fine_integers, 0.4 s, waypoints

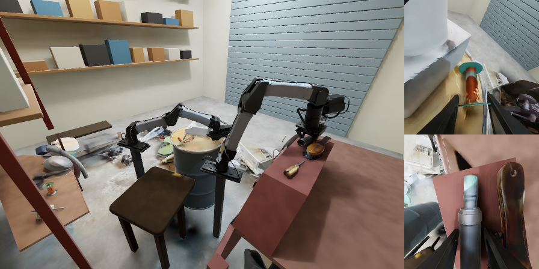R 183 -659 186, 25 -15 -96, -52 -85 0, 46. L 344 -159 27, 85 24 -46, 44 -81 39, 51. Camera -638 -481 592, 79 36 -49, 42 -91 0
18331,-65878,18586,29231,-8197,4272,4611,34369,-15930,2680,24355,9294,15756,5142

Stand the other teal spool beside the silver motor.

18257,-65714,22058,29395,-8115,4085,4701,33907,-15312,7386,24424,9287,15709,1047
